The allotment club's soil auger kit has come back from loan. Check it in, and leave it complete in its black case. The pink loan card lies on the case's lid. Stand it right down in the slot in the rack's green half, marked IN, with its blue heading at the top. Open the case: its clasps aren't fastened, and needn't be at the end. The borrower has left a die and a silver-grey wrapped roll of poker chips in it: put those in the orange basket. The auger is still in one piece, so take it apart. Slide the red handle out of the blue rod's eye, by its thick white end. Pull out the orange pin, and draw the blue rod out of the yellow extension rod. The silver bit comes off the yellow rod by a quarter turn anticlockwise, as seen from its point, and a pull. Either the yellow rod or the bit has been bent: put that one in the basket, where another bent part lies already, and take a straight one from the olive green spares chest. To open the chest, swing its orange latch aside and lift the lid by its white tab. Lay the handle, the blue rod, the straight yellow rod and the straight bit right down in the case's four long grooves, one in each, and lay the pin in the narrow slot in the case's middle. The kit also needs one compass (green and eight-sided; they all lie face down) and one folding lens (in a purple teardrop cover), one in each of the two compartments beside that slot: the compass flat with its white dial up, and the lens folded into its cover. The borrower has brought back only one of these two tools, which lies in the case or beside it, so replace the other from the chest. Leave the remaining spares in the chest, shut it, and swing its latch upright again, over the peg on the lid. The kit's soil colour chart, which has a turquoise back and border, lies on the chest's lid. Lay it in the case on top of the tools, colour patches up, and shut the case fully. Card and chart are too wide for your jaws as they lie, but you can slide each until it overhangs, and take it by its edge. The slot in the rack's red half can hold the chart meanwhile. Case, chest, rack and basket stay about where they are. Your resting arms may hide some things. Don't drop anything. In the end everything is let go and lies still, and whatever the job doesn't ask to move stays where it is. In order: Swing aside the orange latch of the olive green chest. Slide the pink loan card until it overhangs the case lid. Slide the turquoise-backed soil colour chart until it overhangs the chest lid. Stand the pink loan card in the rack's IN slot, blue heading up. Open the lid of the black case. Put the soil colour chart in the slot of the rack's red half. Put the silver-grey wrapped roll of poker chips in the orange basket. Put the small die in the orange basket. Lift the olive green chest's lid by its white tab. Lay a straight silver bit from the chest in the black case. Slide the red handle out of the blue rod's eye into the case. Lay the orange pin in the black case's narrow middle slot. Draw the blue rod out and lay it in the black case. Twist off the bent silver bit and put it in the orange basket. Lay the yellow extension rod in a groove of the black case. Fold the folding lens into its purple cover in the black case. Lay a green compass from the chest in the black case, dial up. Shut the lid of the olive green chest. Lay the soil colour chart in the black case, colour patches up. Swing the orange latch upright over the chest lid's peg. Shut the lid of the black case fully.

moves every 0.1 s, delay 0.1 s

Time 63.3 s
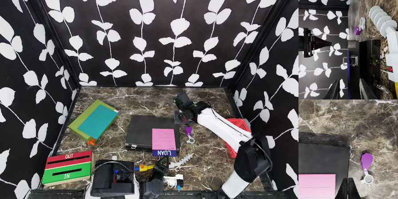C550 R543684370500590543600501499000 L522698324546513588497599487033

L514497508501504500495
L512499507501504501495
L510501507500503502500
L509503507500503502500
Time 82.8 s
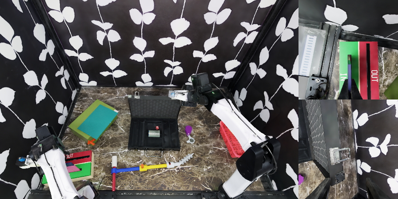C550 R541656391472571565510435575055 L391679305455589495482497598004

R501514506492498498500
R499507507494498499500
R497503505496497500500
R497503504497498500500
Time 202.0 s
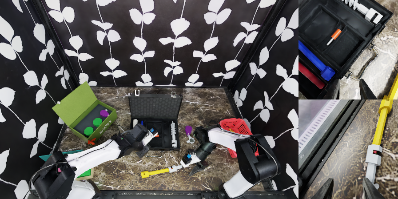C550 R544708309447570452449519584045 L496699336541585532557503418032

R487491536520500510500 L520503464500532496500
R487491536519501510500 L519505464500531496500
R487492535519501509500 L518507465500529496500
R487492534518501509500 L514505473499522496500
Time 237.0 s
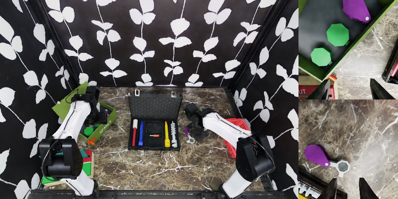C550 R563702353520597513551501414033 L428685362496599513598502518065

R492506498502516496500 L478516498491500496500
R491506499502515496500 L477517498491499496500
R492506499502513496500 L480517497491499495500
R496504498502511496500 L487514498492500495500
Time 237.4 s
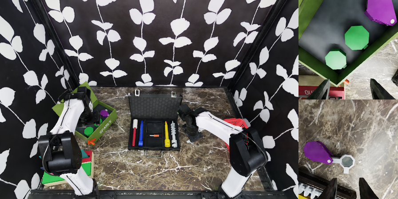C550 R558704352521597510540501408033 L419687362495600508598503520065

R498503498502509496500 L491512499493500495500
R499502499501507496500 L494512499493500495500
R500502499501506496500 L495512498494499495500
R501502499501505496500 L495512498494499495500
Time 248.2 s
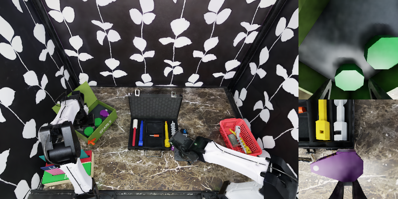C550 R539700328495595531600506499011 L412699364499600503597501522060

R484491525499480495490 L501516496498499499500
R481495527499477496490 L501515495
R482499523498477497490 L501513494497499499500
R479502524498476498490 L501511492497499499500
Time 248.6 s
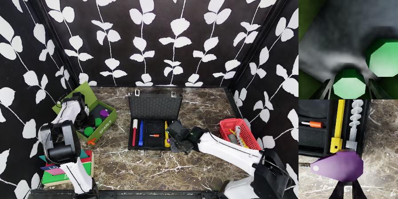C550 R534695339493594533599503513011 L412702365499600503597501522060

R475503527499475499490 L502509492497499499500
R475503525500476499490 L502508491497499499500
R473505527500476500490 L501506492497499499500
R472505528500475500490 L501506493497499499500
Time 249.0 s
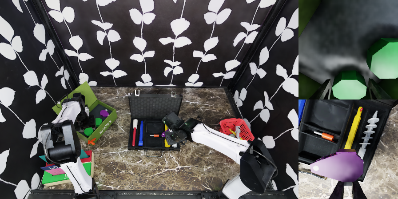C550 R527695350488594532594501534012 L412703364499600502597501522060

R474506527500477501490 L501506493497499499500
R473509527500477501490 L501506493
R472511527500476501490 L501505493
R472512526500477501490 L501504495
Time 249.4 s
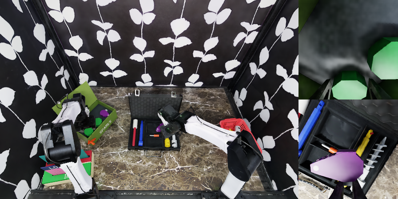C550 R521696360483593531587500549012 L412703364499600501597501522060

R473515524500477501490 L501502498
R477517519500479501490
R479517515500481502490
R481516512499484502490
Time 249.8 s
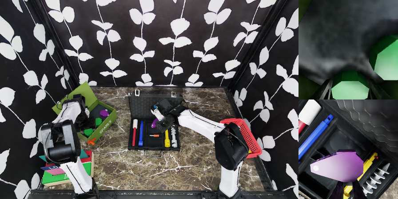C550 R515699369478593530578498563012 L412704363499600500597501523060

R485512506499488502490
R488512502498491502490 L500500500500500500460
R491514498498493502490 L500500500500500500460
R492517498498495502490 L500500500500501500460
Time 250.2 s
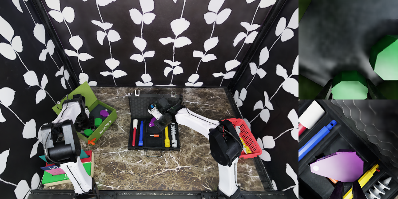C550 R512702373475592529572497570012 L412704363500600500597500523049

R493518498497496502490 L500500500500500500460
R495520497497496501490 L500500500500501500460
R496522495496496501490
R497520494496496500490
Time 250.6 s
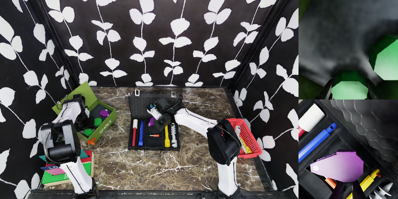C550 R511703375474591531571497570012 L412704363500600500597500523049

R498519491495497500490
R500518489494497499490
R500517489494497499490
R500517489494497499490
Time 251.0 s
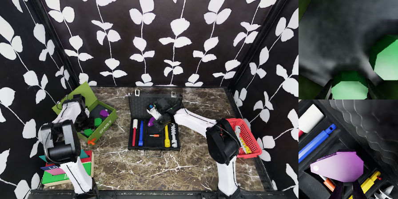C550 R510704375474591531571497570012 L412704363500600500597500523050

R500517489494497499490
R500516489494497500490
R500516489495497500490
R500515489495497499490
R500510493497498500490
R499504497
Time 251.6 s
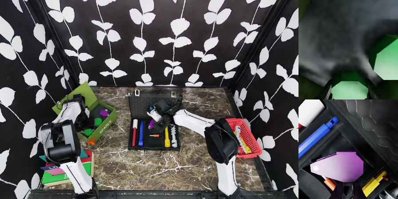C550 R511708373474593526570500572012 L412704363500600500597500523050

R499500498
R499497500
R498496501
R499496501
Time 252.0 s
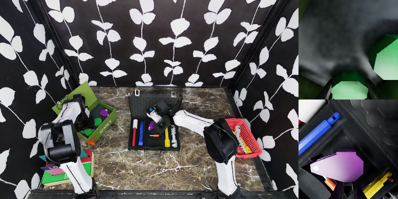C550 R511709372473593525569501572012 L412704363500600500597500523050

R499496501
R499497501
R500497500
R500497500
R500497500
R500497500
R502499499498500497490
R503502497495500494490
R503503498495500494490
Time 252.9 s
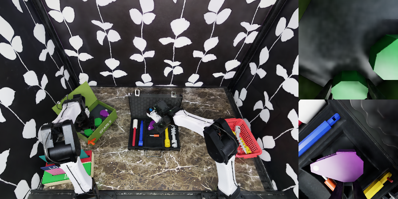C550 R511709372473593525569501572012 L412704363500600500597500523050

R501507500495500494490
R502515500496500495490
R502519500497500496490
R502519500498501497490
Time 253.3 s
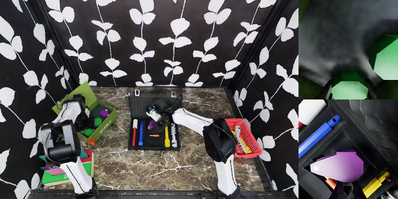C550 R510709373475594522569501572012 L412704363500600500597500523050

R501518501499500497490
R502518500499500497490
R503521499498500497490
R503522498498501496490
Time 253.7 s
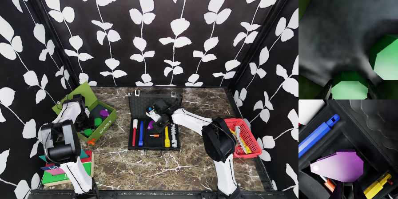C550 R510710373475594523569501572012 L412704363500600500597500523050

R503521499498500496490
R503518499498500496490
R503516498498501497490
R503514498498500497490
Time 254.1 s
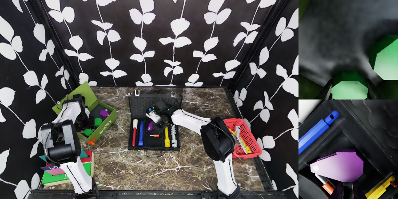C550 R510712373475594522569501572012 L412704363500600500597500523050

R503514498498500497490
R503513499498501497490
R503513499498501497490
R503512499498500497490
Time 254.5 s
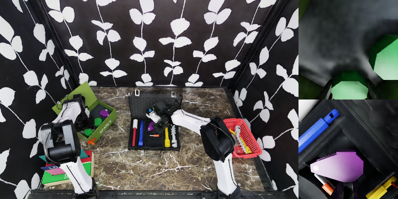C550 R510713373475594522569501572012 L412704363500600500597500523050

R502507499
R501502500
hold
hold
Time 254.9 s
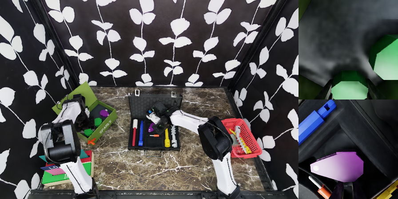C550 R511716372478595521569501572012 L412704363500600500597500523050

hold
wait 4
R499498501
R499498501
hold
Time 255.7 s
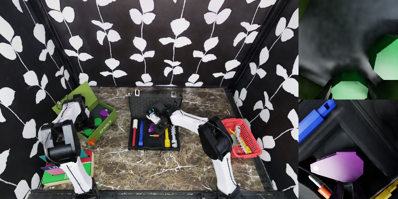C550 R511715372478595520569501572012 L412704363500600500597500523050

hold
hold
R500500500500500500514
R500500500500500500511
R500500500500500500509
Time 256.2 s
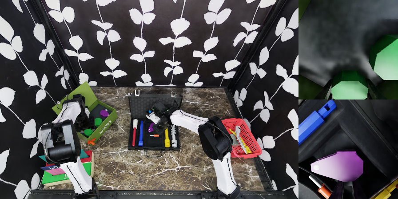C550 R511715372478595521569501572022 L412704363500600500597500523050

hold
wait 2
R500495500
R500489500
R502480498
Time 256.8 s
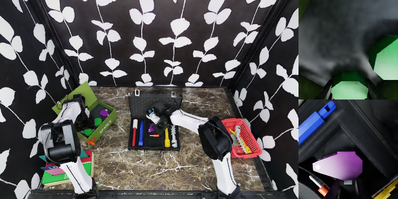C550 R511715373478595520569501572022 L412704363500600500597500523050

R504473495498500499500
R508463489498503503500 L500489500
R510451485499506508500 L500478500
R512454480499510512515 L502464498
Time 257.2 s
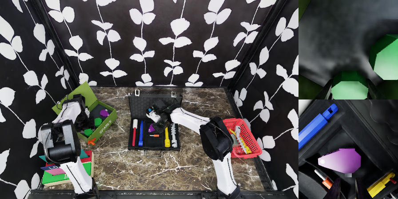C550 R512710372478596519569501572022 L412704363500600500597500523050

R514464476497512516515 L504451500502501499490
R514481478495512515509 L505453499503501499490
R513488478494513517500 L519457496508504495490
R511485478495514520500 L532461493514508492490
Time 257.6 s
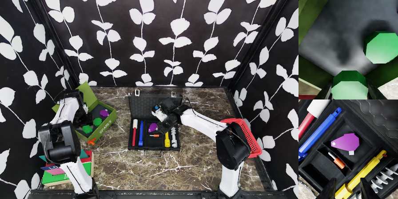C550 R517700364469593520576512564036 L413694363501600499597499523050

R507483482497512519500 L532468494514508492490
R505477484497512521500 L538473495517510490490
R504476484496513523500 L543478500519512489490
R504483485496511519500 L536483501516510491490
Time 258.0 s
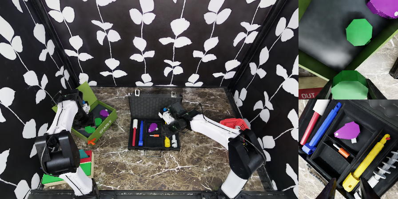C550 R521697358459589520580524555036 L420688359509599508598490517050

R504483484494511521505 L539479504520511490490
R503482484494512523505 L542478506523512489490
R502486487495509519500 L535481505519510491490
R501483486494509520500 L539478506521511490490
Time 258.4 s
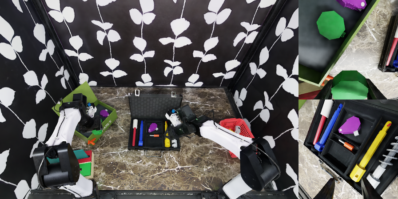C550 R525694351447582520581542541041 L433686355521596519597478505050

R499480487493509523500 L541478508523512488490
R500485488494508519500 L535482505519510490490
R499483488493508521511 L539479506521511489490
R495480489493508524511 L543478508524511487490
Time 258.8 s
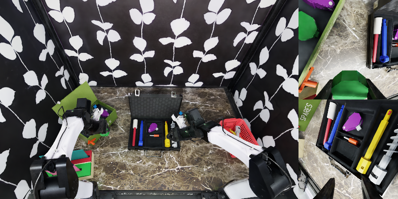C550 R526692348437575520577555532043 L441685354530591527595470495050

R496483491494506520507 L536481507521509489490
R498482490493506521500 L539478506522510487490
R498481489492506522500 L543475509525510486490
R499485490493505518500 L537477508521509488490
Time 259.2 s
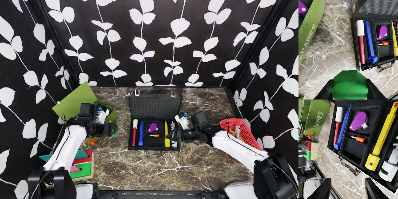C550 R526689346427566520569569522052 L450685352541584536591463483050

R499485489492504519505 L541475506523510487490
R499484489491504521505 L543474508525510486490
R501484486488503524505 L550476504527512484490
R499481486487502526500 L555473503529514482490
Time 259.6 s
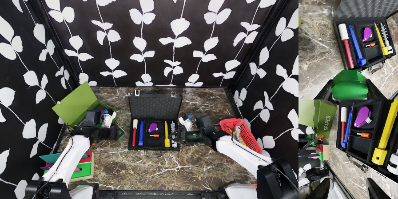C550 R527687343419556519558581510057 L461686350552575542585458470050

R496481490491500521500 L539469509525509485490
R494479491492499521509 L540467509526509484490
R493477491492498521509 L544466508527510483490
R495481492494498517505 L538469505524509486490
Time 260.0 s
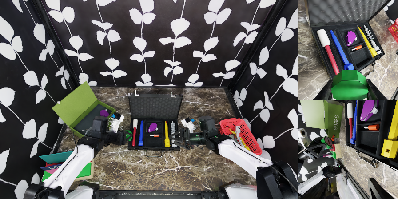C550 R526685340411542516543590497064 L473686348564562546577454456050

R495483493492497518500 L540468504525510485490
R494484494490496519500 L543465506528510483490
R496489495491496516500 L536467505524509485490
R492491499489495516500 L540470503524509484490
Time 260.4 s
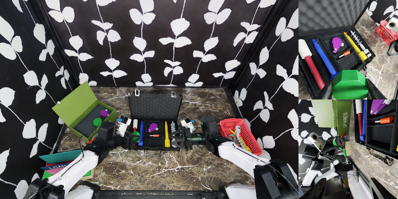C550 R525682339405529511527595486067 L485688346575548546566454441050

R489490503490495516500 L540466505527509482490
R490491502492495514500 L535467504525508484490
R489492501492494513500 L533466503525507484490
R488490501494493512500 L530459505526506483490
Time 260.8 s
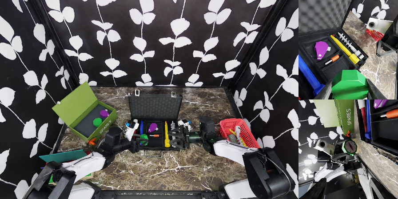C550 R522682342402520507518595476067 L493690345581538544558455432050

R487492501494493511500 L530461504525506483490
R489491500496493510500 L524464502522505485490
R489488501498494509500 L520462502521503485490
R490487501499494508500 L517461502520503486490
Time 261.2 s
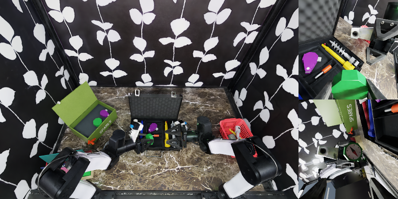C550 R519684344401513503511594466067 L501689345587526543550459424050

R490488501500494507500 L516464501518503487490
R492490501500495506500 L514467500516503488490
R494491499501495505500 L512469499514502490490
R496493497501496504500 L509473499511502492490
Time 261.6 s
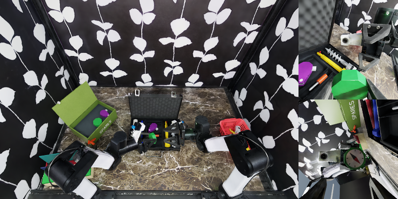C550 R516683346400508499507592462067 L505687345589517542545462419050

R497495496502497502500 L506477499509501494490
R498496496503498501500 L505480500507501495490
R498496496503498501500 L505481499507501495490
R499496496503498501500 L505481499507501495490
